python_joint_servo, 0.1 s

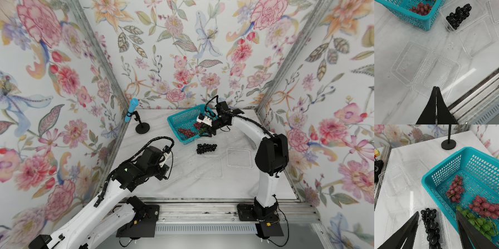R joints 20 118 103 -51 -42 -48, 412 -31 166, 5 74 -67, 98 -17 -11, 65. L joints -33 49 46 -52 0 1, 190 177 154, 45 -30 -84, -56 -83 0, 0. Camera -58 59 797, 64 0 -77, 0 -100 0
right.servo_j([0.351, 2.063, 1.803, -0.886, -0.735, -0.844])
right.gripper.move(0.065)
left.servo_j([-0.579, 0.856, 0.795, -0.907, 0.003, 0.012])
left.gripper.move(0.000)

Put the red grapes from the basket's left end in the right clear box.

right.servo_j([0.416, 2.130, 1.954, -0.903, -0.510, -0.625])
right.gripper.move(0.083)
